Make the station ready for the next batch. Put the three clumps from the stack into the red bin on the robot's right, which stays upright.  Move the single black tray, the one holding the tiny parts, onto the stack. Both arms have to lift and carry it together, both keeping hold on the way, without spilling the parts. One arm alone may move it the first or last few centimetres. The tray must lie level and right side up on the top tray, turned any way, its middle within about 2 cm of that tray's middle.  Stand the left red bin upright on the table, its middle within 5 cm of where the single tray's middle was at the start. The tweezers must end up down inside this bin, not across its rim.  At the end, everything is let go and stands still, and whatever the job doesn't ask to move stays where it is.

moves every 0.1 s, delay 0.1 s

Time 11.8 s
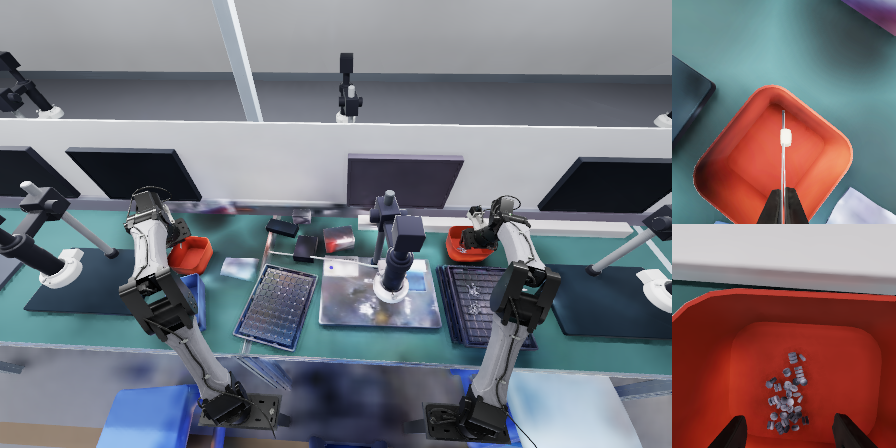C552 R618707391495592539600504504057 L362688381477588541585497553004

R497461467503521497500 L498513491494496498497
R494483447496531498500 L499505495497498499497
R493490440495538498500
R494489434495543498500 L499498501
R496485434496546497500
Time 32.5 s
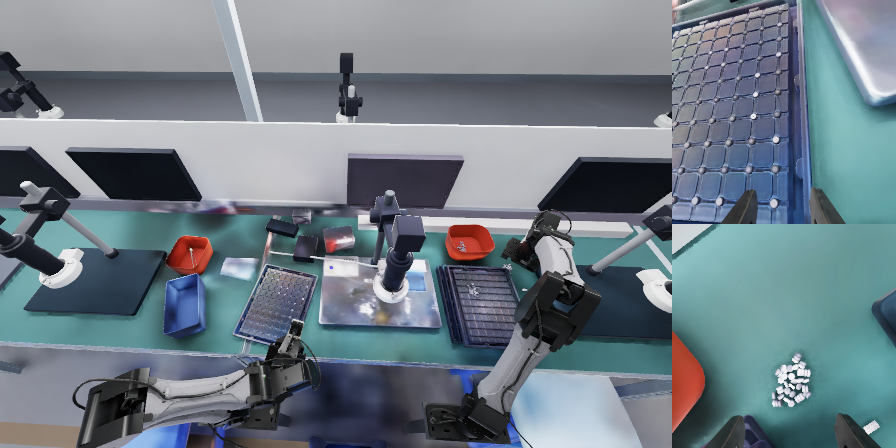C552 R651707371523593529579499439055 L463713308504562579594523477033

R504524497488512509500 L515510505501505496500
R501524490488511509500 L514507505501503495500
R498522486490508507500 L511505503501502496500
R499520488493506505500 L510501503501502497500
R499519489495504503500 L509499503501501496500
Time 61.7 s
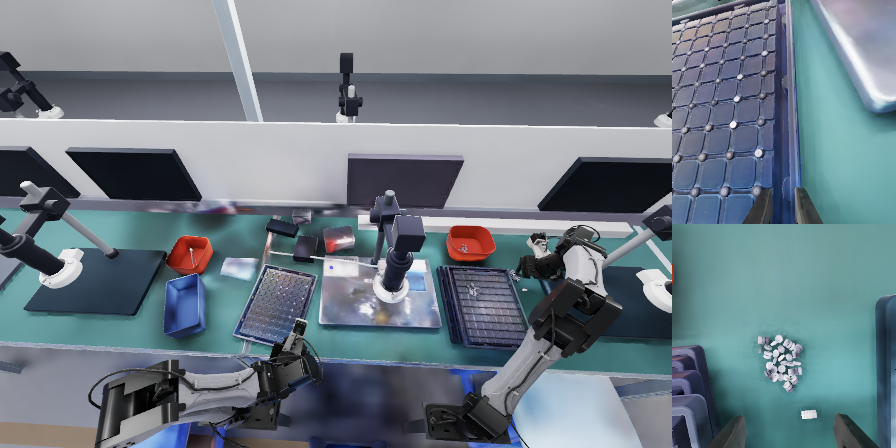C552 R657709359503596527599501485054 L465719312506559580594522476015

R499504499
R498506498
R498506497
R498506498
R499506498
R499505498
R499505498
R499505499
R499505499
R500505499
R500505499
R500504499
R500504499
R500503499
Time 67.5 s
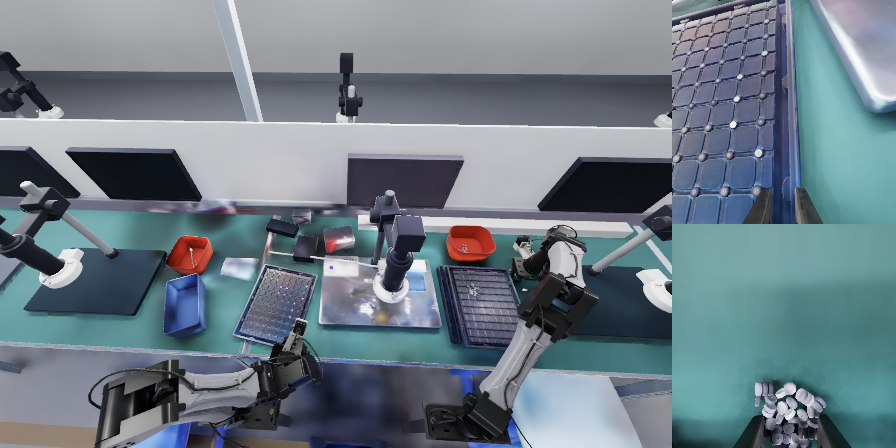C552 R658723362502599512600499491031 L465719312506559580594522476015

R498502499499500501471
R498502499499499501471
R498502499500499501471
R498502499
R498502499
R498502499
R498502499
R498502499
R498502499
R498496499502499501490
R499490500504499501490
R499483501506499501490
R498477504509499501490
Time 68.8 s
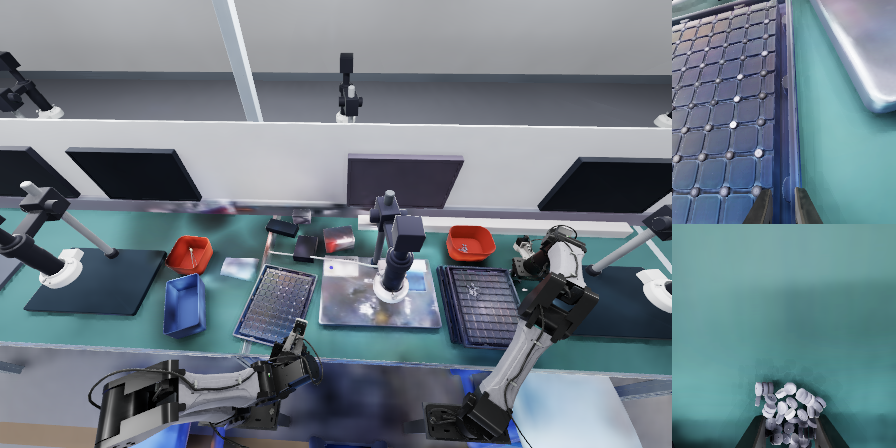C552 R657723362502599512600499491030 L465719312506559580594522476015

R499471506511499501490
R502465509513499500490
R505465510513499499490
R507466511512499498490
R508466512511499496490
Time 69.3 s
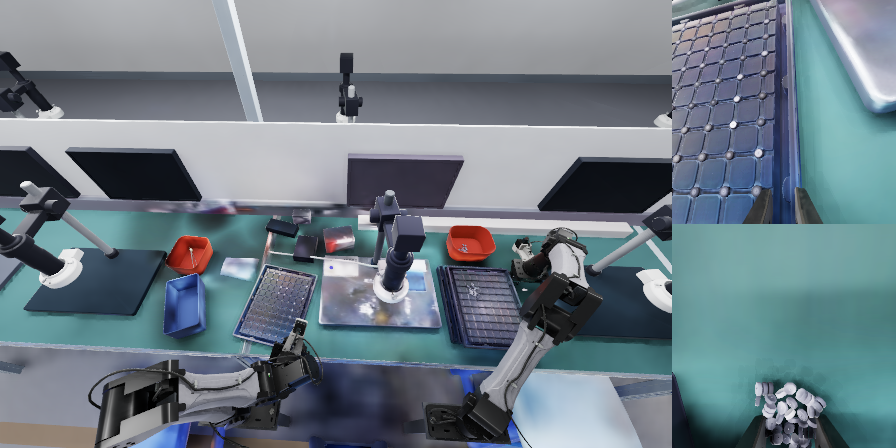C552 R655722361498599514600504491030 L465719312506559580594522476015

R509466513511499496490
R509466513511499496490
R509466513511499496490
R510466512511499495490
R510469511509499495490
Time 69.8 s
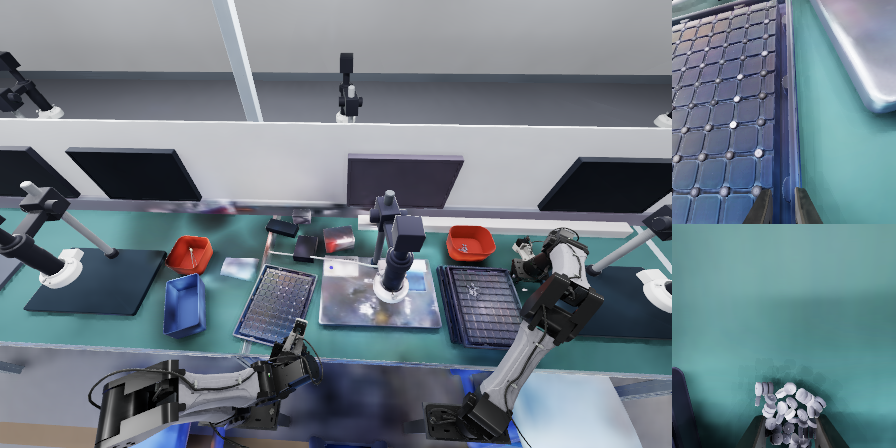C552 R655721361497599516599505491030 L465719312506559580594522476015

R508477509507499495490
R505490507504499497490
R504499506
R502502504
R502502503
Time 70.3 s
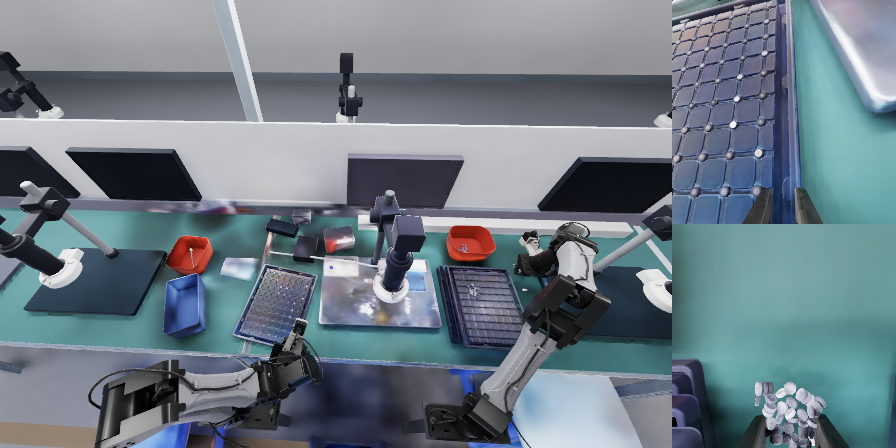C552 R656713363500597523600502492030 L465719312506559580594522476015

R502503502
R501503501
R500503501
R500505500
R500505499
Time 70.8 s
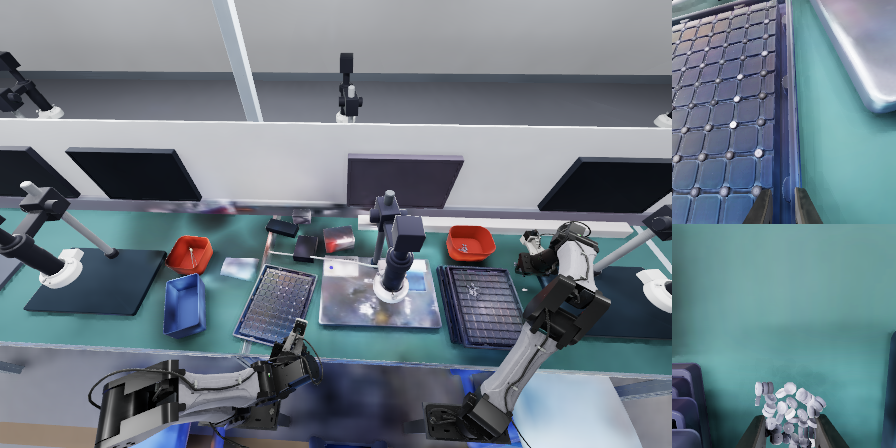C552 R657713364501597524600501492030 L465719312506559580594522476015

R499505499
R499505499
R499505499
R499505499
R499505499
R499505499
R499505499
R496496501501501500490
R494487504503501500490
R488469508507501500490
R483453512511501500490
R476439518514502500490
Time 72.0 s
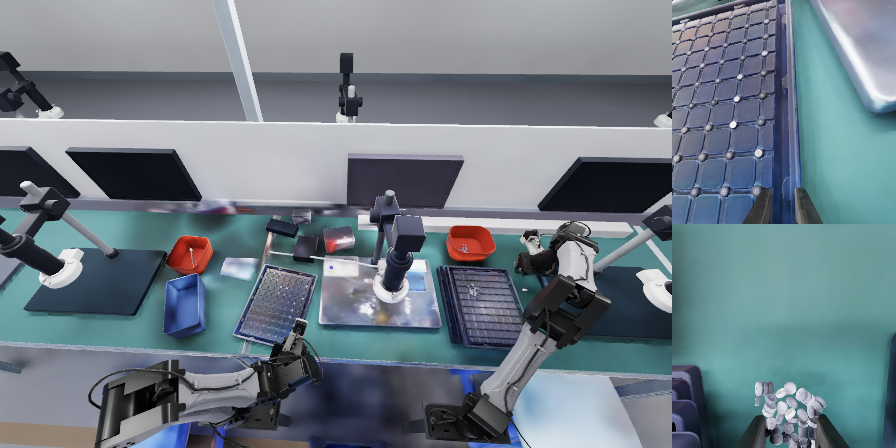C552 R657713364501597525600501492030 L465719312506559580594522476015

R468428524517502499490
R457437531516502498490
R450450535515502499490
R446469537512503500490
R447482537510504501490
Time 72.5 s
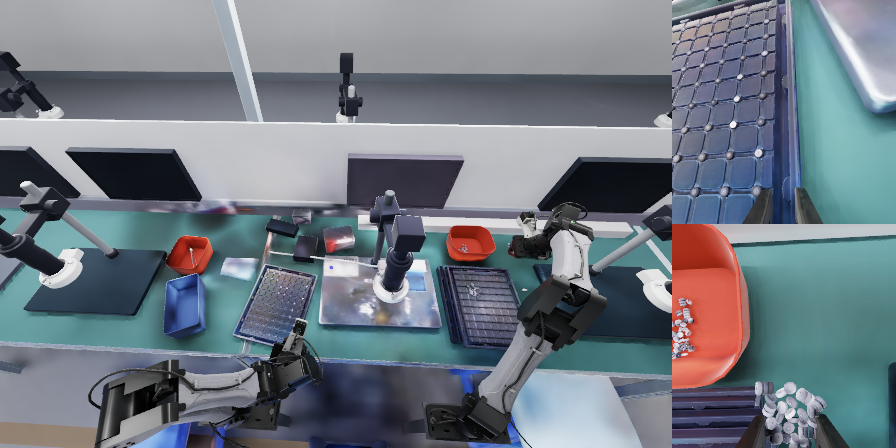C552 R645697375503592538600500492030 L465719312506559580594522476015

R450486536509506500490
R454485536509507499490
R464493531507507498490
R474503526504507497490
R489519518501507497490
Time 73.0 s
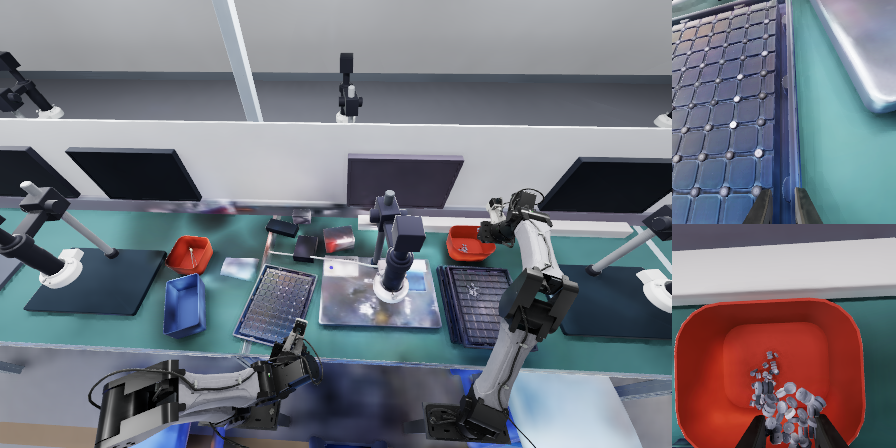C552 R624696389501589545600503492030 L465719312506559580594522476015

R499533512497506498490
R505542508495506498490
R506544506494505498490
R505536506496504497490
R504528506497503497490
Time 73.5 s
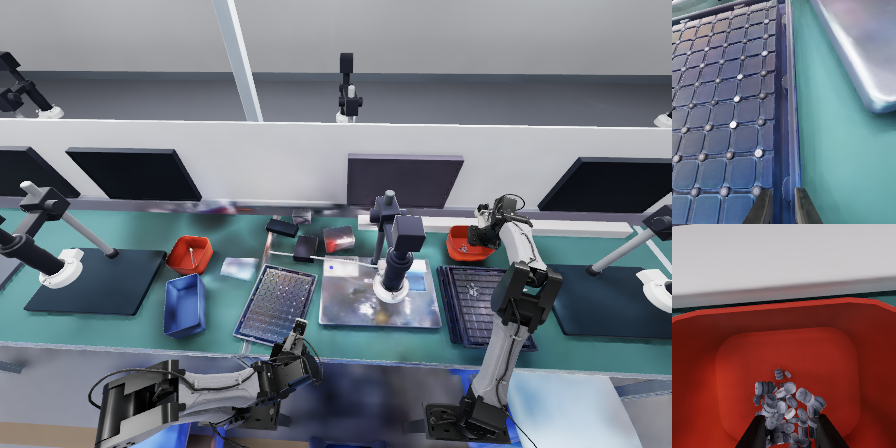C552 R622709392501592540599504489030 L465719312506559580594522476015

R503513507500502496490
R503503507501502496490
R502496507502502496490
R502495506502502496490
R501496505502502497515
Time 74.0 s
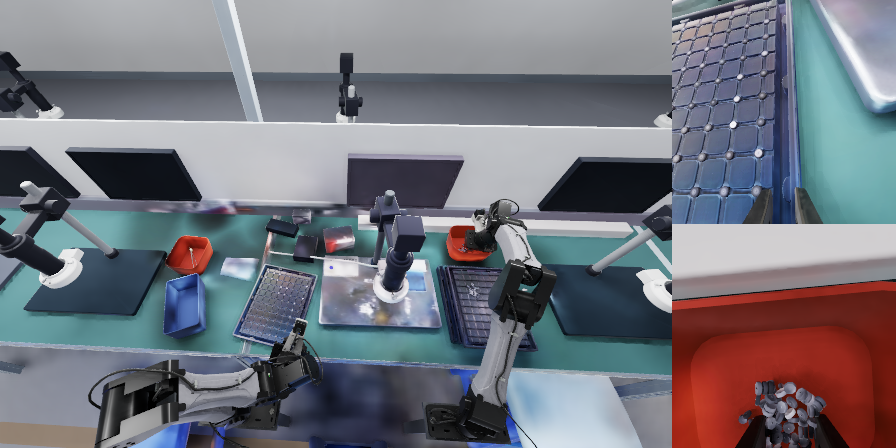C552 R623717392501593536599504488030 L465719312506559580594522476015

R501497505502502497515
R500497504501501497514
R500497502
R501498501
R502498501
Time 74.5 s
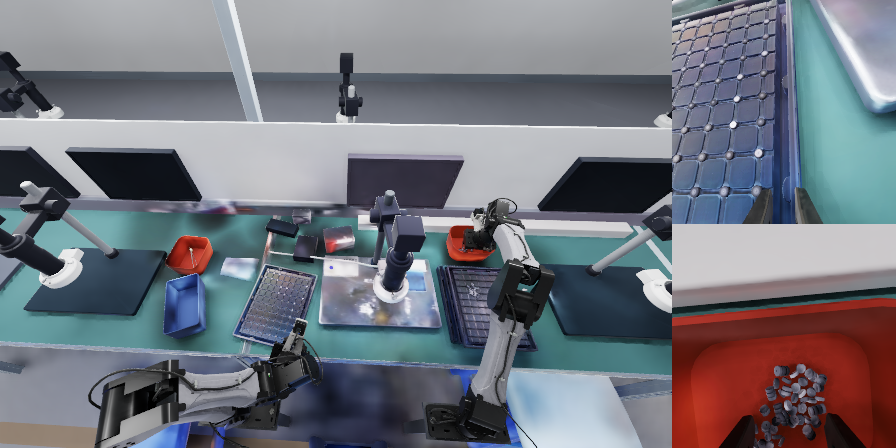C552 R622716394504593537599501487043 L465719312506559580594522476015

R502488500502501500500
R501480499503501500500
R500461497506500500500
R499441495510500500500
R499428492511498499500
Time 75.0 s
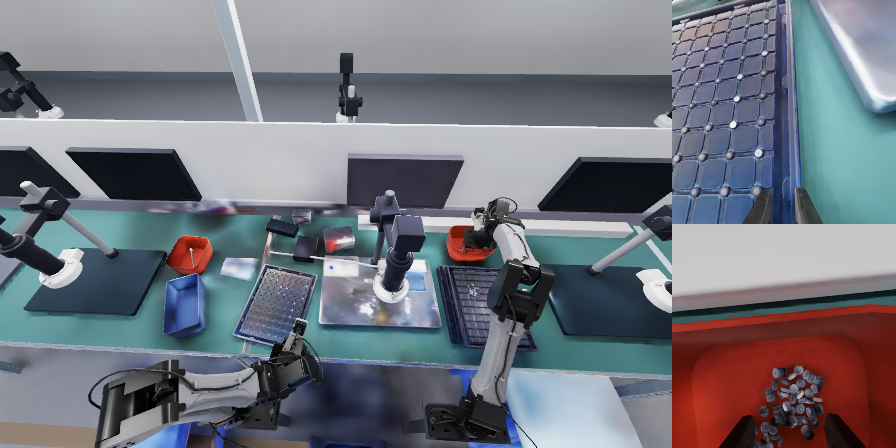C552 R623716394505593538599500486043 L465719312506559580594522476015

R497421488511496500500
R493441476505489501521
R488466463498482502521
R484489446491471502511
R483502432486463502500
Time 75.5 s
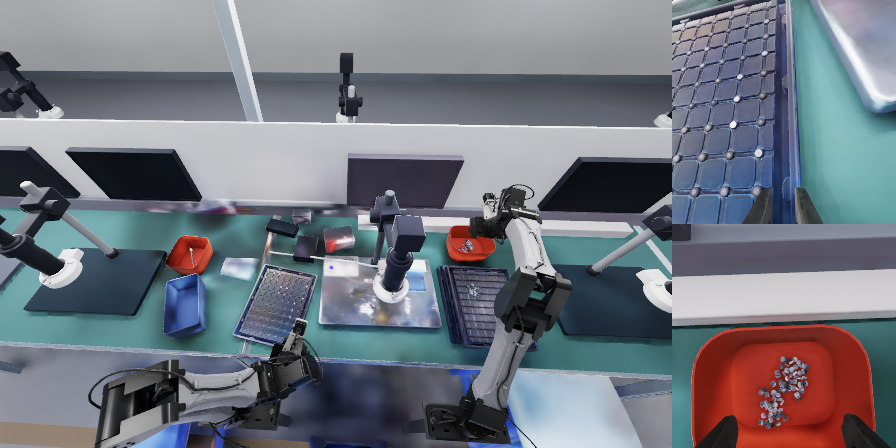C552 R621694392505588548600497495064 L465719312506559580594522476015

R480504425484456500500
R477501422484452499500
R473499420485450498500
R472499418485449497500
R474499420486451496500
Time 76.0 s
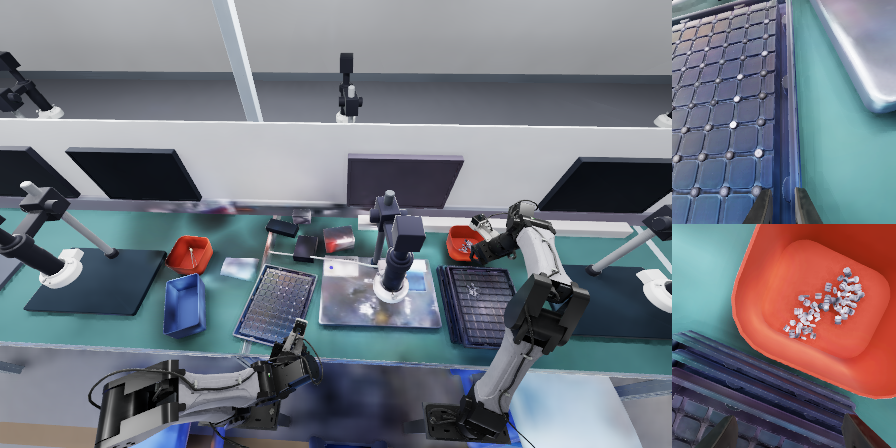C552 R617699369491596527591497542064 L465719312506559580594522476015

R477499422487453495500
R483499434490461496500
R487498445491469496500
R490496461494479498500
R492495470495487500500
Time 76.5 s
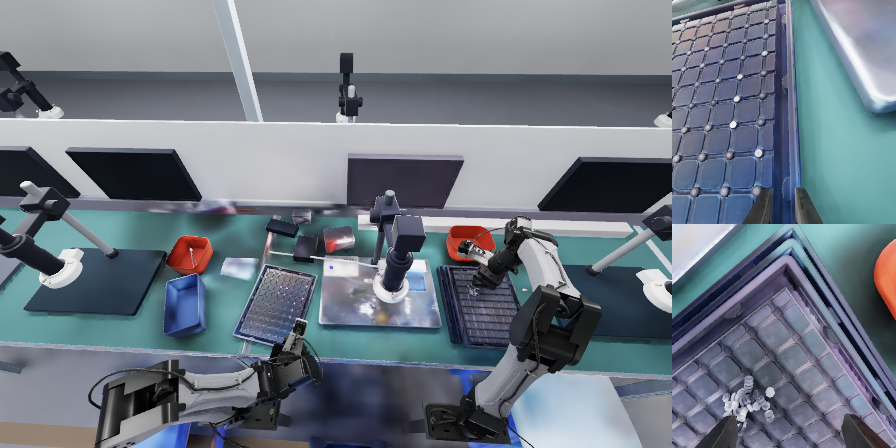C552 R611701350489599512562497578064 L465719312506559580594522476015

R493495475495493502500
R492494477495495503500
R492494478495496503500
R491494478495497503500
R492495480495498503500
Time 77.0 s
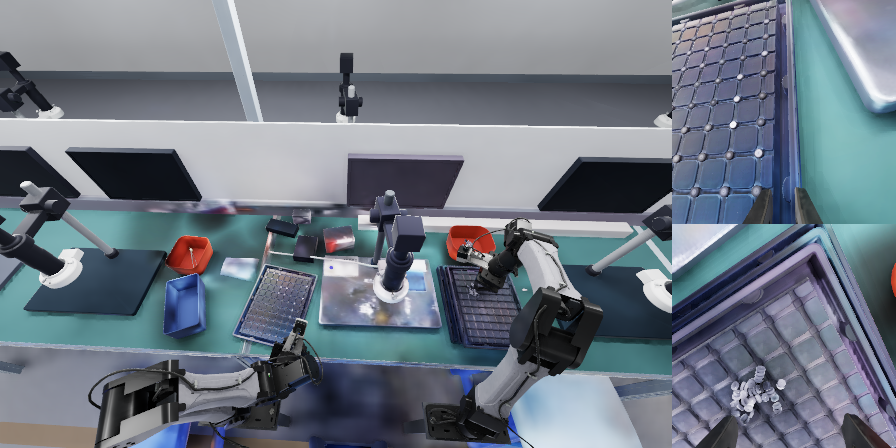C552 R611701348490599510556497583064 L465719312506559580594522476015

R494496485496499503500
R496499491497500502500
R497501495
R498501498
hold
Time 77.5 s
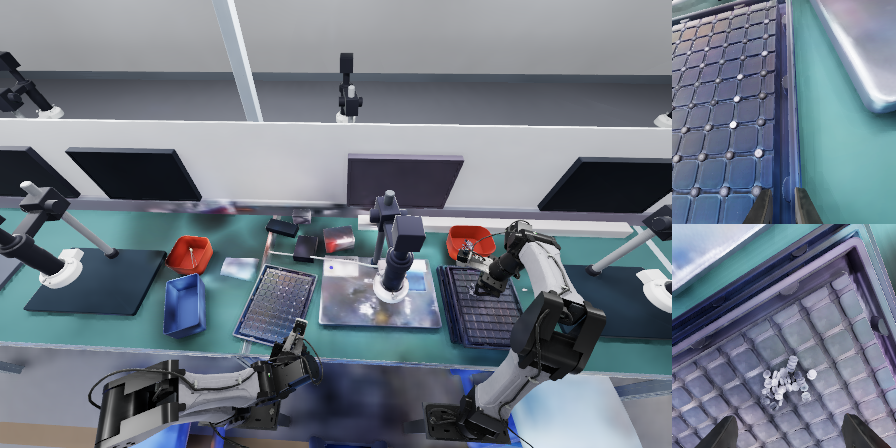C552 R609699343488599506554502584064 L465719312506559580594522476015

hold
R500500502
hold
R500500502
R500500502
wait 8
R503507500501499499500
R505513498501498499500
R506520497
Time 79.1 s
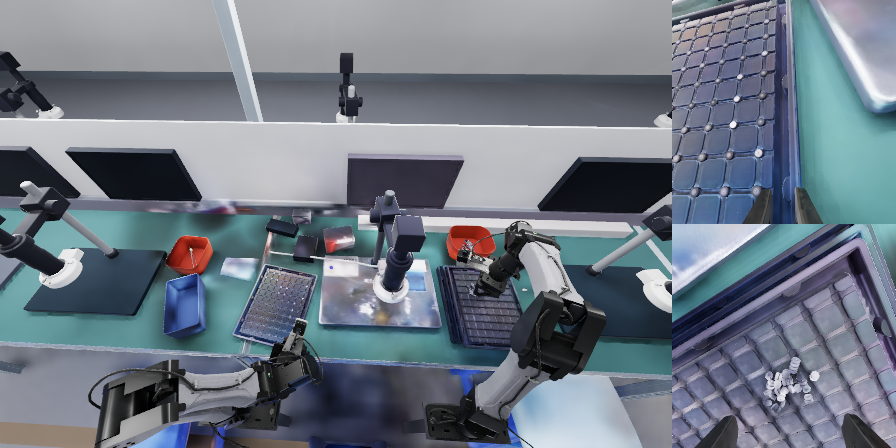C552 R609700343487599505555503584064 L465719312506559580594522476015

R506522500501497498500
R505521503502496498500
R504520505503496498500
R504516505502497498500
R504511505501498498500
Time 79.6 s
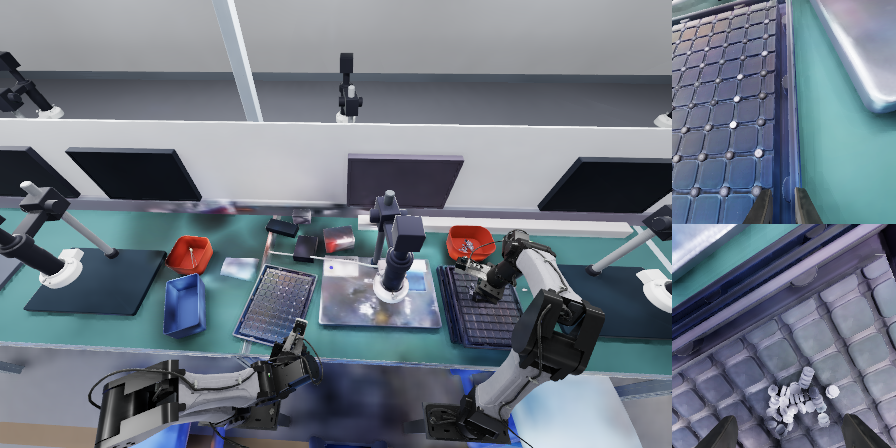C552 R609707341487599505554503584064 L465719312506559580594522476015

R504507505501498498500
R503507503
R503507502
R502507501
R502507501
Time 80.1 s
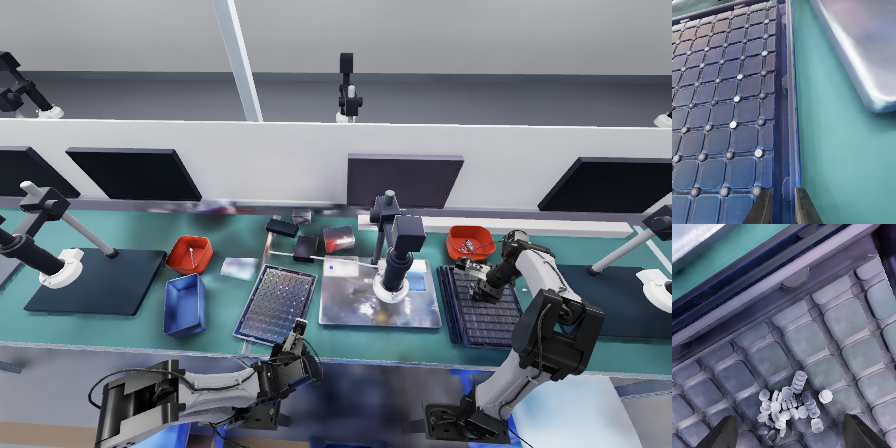C552 R610707342488599507554501584064 L465719312506559580594522476015

R501507500
R501506499
R501506498
R501504498
R501502499
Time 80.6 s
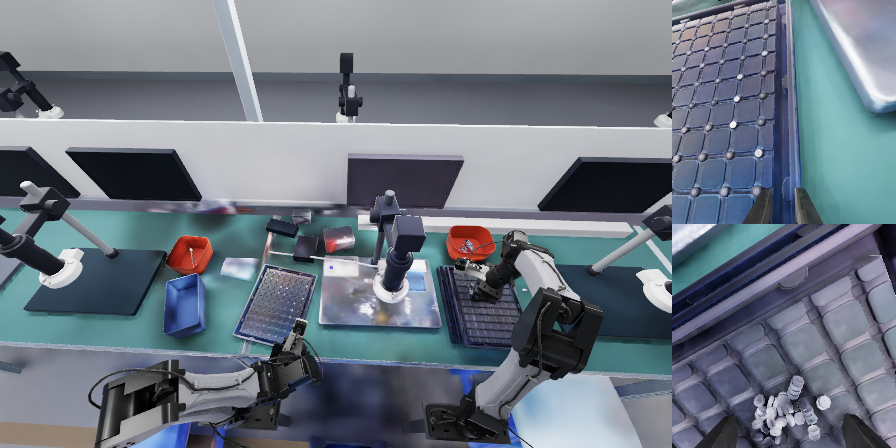C552 R610709342488599507553501585064 L465719312506559580594522476015

hold
hold
R501504499499500499460
R500507499499500500460
R499507497498500500460
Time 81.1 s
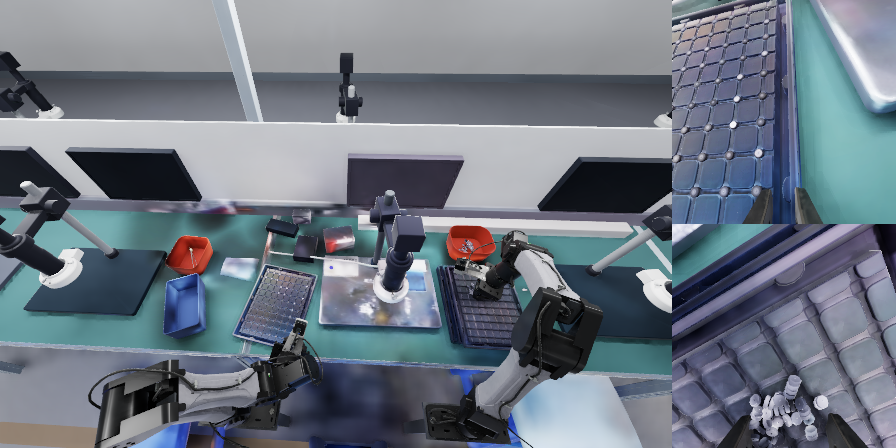C552 R611709343489599507553500585045 L465719312506559580594522476015

R498507496498500501469
R498507496498500501469
R498506496498500501469
R498506496
R498506496
R498497496
R498487496
R498478496
R498469496
R498471498
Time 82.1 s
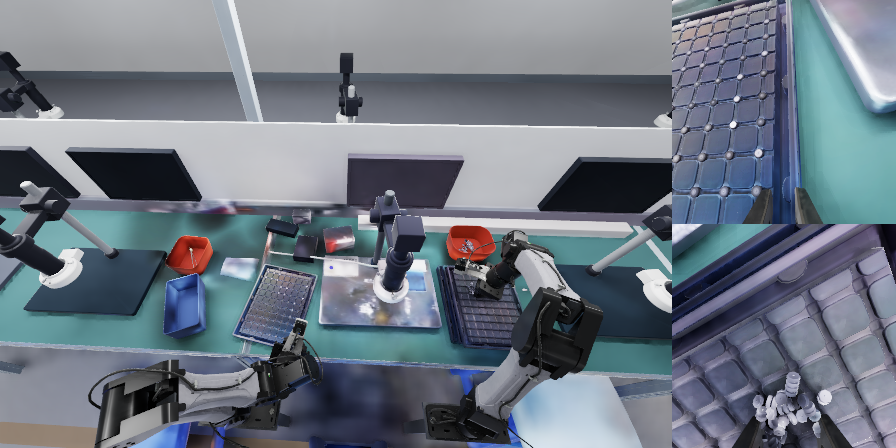C552 R611708342489599506552501585032 L465719312506559580594522476015

R498477499
R497484497
R498484498
R498484500
R499484501
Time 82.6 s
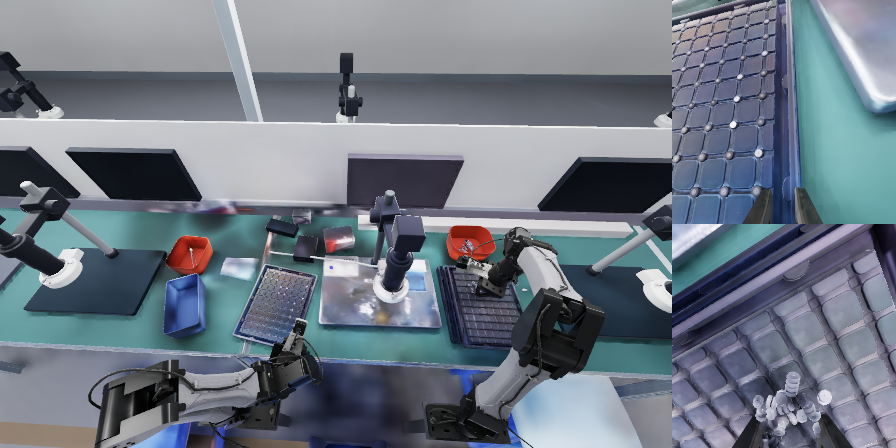C552 R611705342489599504552503585032 L465719312506559580594522476015

R499486502
R499490501
R498493500
R498494500
R499494501
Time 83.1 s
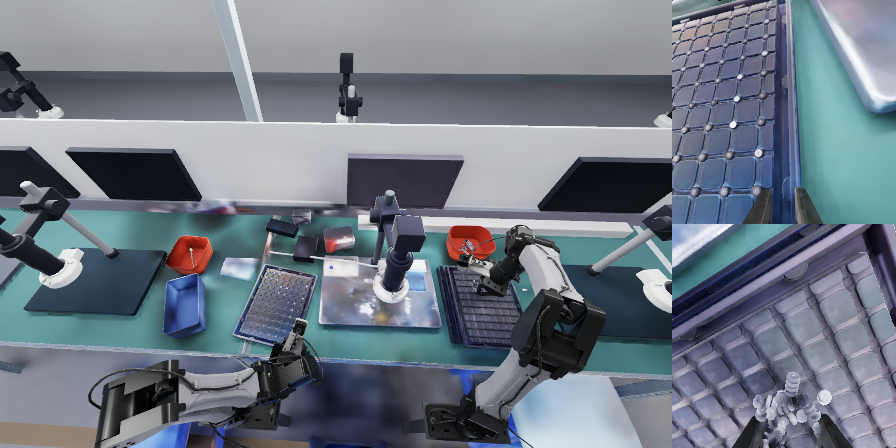C552 R611703342488599503552503585032 L465719312506559580594522476015

R500494502
R500495502
R500497502
R499500501
hold
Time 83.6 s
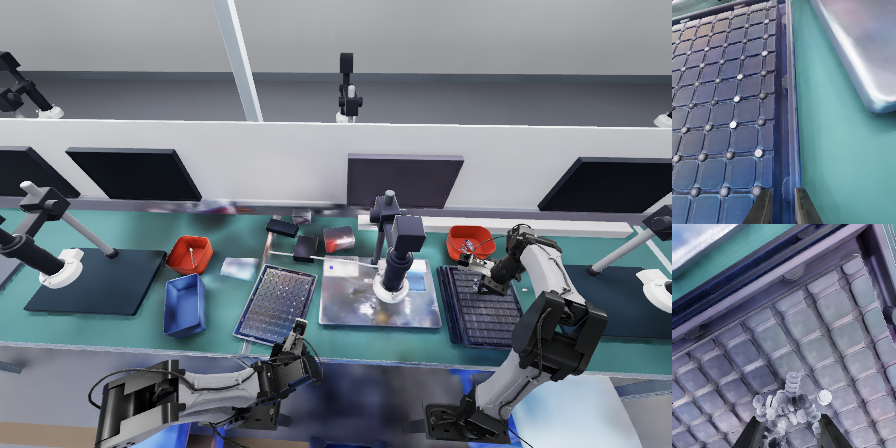C552 R611701342489599505552502585032 L465719312506559580594522476015

hold
R501498509501505502490
R502496517502510503490
R504492535505522507490
R504495547505532511490
R505501558505541514490
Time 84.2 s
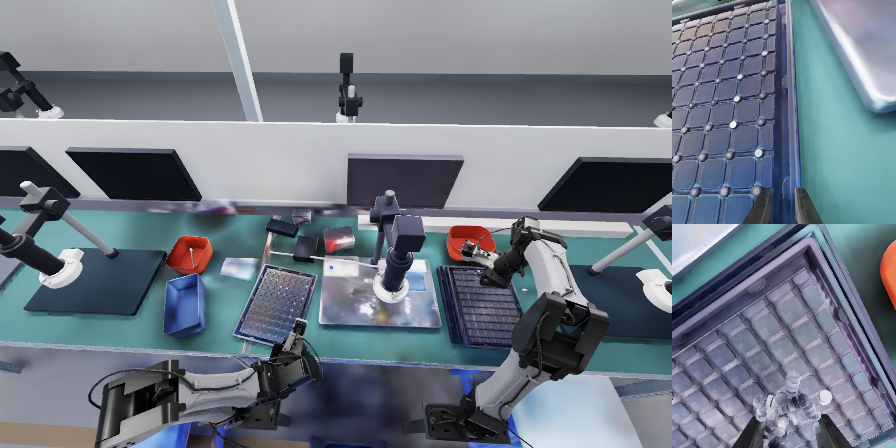C552 R613695349490599514561495579032 L465719312506559580594522476015

R506505563506546516490
R506508566508549515490
R508509570511550513490
R509511574513549510490
R509514578515548508490
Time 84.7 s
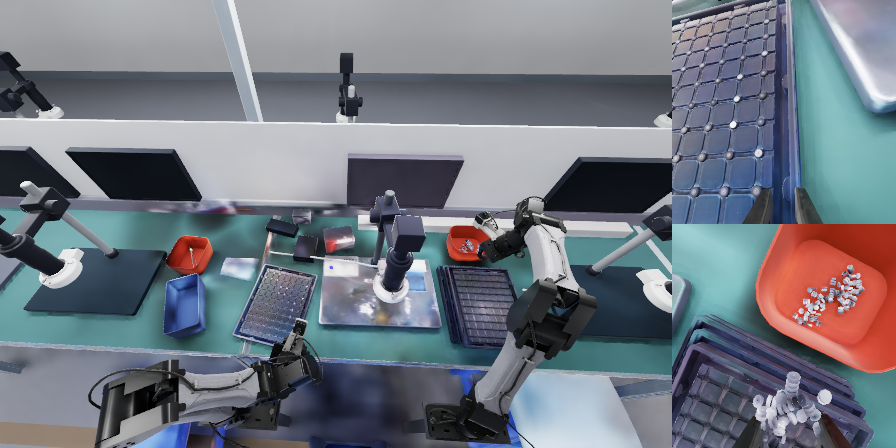C552 R617691370490595531593498536032 L465719312506559580594522476015

R512526571512543505490
R515536562509538502490
R516552546503527500490
R516562534499518498490
R514560525497511498490
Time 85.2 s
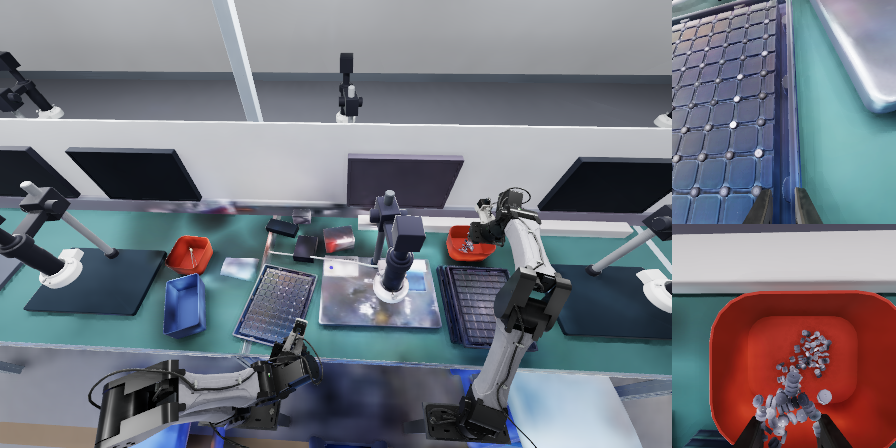C552 R618699389499592540600503495032 L465719312506559580594522476015

R512554521498507497490
R509536518500505496490
R508523517502504496490
R507515516503503496514
R506515516503503496513
